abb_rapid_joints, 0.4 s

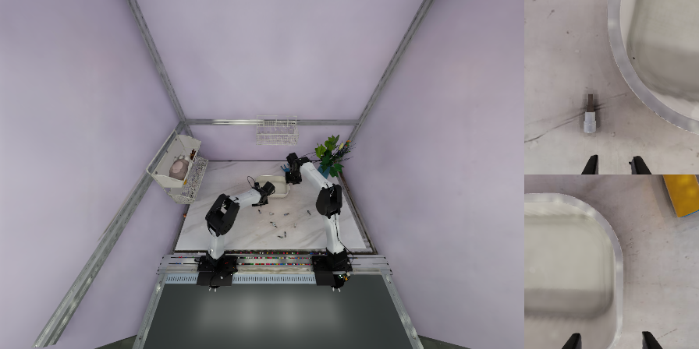R joints 21 131 124 -71 -1 22, 461 -124 112, 18 9 -98, -2 -100 -9, 41. L joints -38 112 75 -40 -21 -48, 354 94 45, 40 13 -91, 21 -98 -4, 24. Camera -127 70 919, 63 0 -77, 0 -100 0
T_ROB_R: MoveAbsJ [21.2,131.0,124.5,-71.5,-1.3,22.5], vmax, fine, tool0;
T_ROB_R: g_MoveTo 40.8;
T_ROB_L: MoveAbsJ [-38.1,111.6,75.4,-39.5,-21.1,-47.7], vmax, fine, tool0;
T_ROB_L: g_MoveTo 24.0;

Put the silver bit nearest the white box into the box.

T_ROB_R: MoveAbsJ [21.2,130.7,124.3,-71.3,-1.3,22.3], vmax, fine, tool0;
T_ROB_R: g_MoveTo 41.8;
T_ROB_L: MoveAbsJ [-33.9,108.0,74.3,-39.9,-15.7,-41.0], vmax, fine, tool0;
T_ROB_L: g_MoveTo 23.6;
